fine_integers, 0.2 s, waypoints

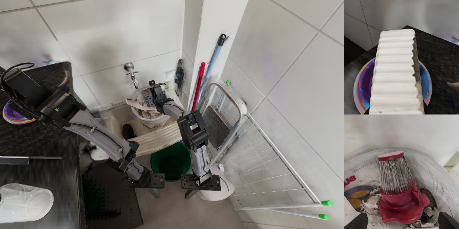R 476 136 144, 72 33 -61, 42 -91 0, 83. L 157 487 527, 43 81 -39, 89 -46 1, 40. Camera -150 3 939, 53 1 -85, 3 -100 0
47647,13553,14449,-26015,-5741,-12751,8259,15741,48730,52714,-19043,-11690,-12718,3975

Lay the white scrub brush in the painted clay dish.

45481,11497,17938,-25892,-5667,-12838,8258,15987,51129,52716,-18878,-11305,-12853,3464
